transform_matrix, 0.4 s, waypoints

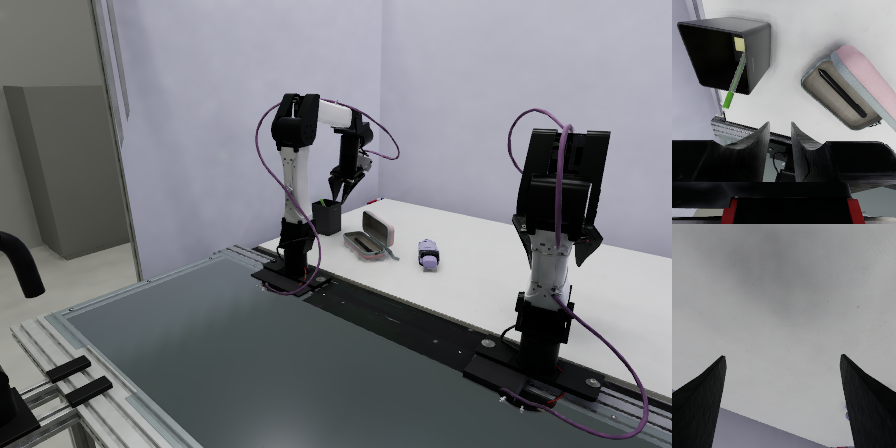R 214 -263 134, 40 21 -89, -66 74 -13, 93. L 267 376 143, 15 21 -97, 17 -97 -18, 26. Camera -708 -440 511, 72 61 -34, 65 -76 0
right matrix: -0.634 -0.660 0.403 0.214 -0.639 0.741 0.207 -0.263 -0.435 -0.126 -0.891 0.134; gripper: 0.093
left matrix: 0.974 0.172 0.147 0.267 0.140 -0.969 0.205 0.376 0.178 -0.179 -0.968 0.143; gripper: 0.026

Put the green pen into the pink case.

right matrix: -0.634 -0.659 0.404 0.214 -0.639 0.741 0.207 -0.263 -0.436 -0.126 -0.891 0.134
left matrix: 0.933 -0.358 0.028 0.266 -0.341 -0.859 0.382 0.411 -0.112 -0.366 -0.924 0.157; gripper: 0.025
